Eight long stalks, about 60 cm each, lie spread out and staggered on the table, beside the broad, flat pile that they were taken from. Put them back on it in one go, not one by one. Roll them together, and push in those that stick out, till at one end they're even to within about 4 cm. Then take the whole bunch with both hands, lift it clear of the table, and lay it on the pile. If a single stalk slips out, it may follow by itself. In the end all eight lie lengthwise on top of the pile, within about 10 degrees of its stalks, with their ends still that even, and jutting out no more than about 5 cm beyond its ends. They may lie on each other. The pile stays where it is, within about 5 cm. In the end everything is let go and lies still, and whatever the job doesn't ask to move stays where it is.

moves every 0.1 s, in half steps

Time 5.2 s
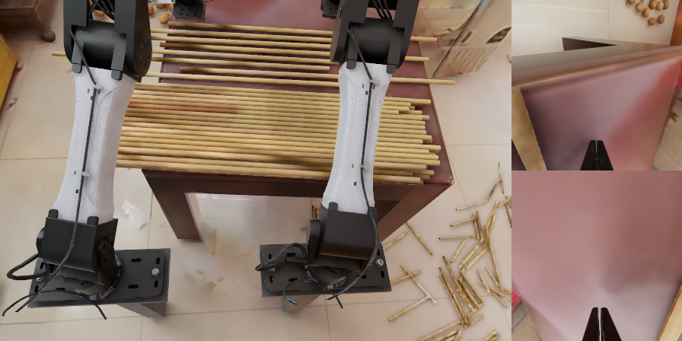C562 R549645439502589546498546411004 L466644438498587549500451587003

R494538490492500498500 L495530497496496503500
R492534489492500498500 L495524497
R494530490492500498500 L495524497
R493528492492500498500 L496524495495498504500
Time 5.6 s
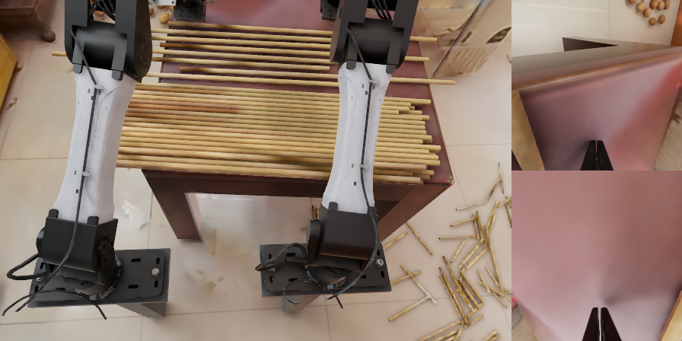C562 R549647439502589545498545411004 L466645438498587549500451587003

R493526492492500498500 L496522495495498504500
R495524493493500496500 L496520495
R497514494 L497514496
R497514494 L497514496
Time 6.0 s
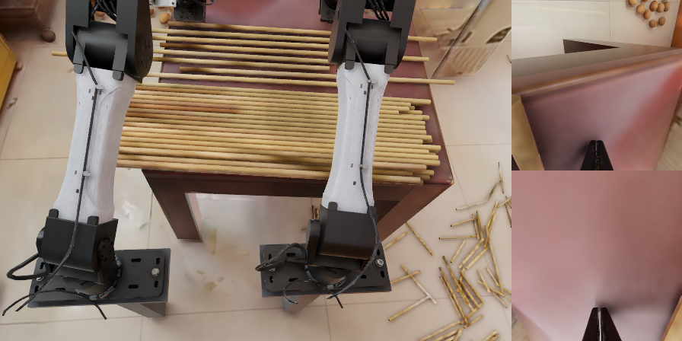C562 R549648439504590544499544410004 L466645438497587549500451587002

R497514494 L497514496
R497512494 L498514495
R498512492 L499514493
R499512490 L498514492
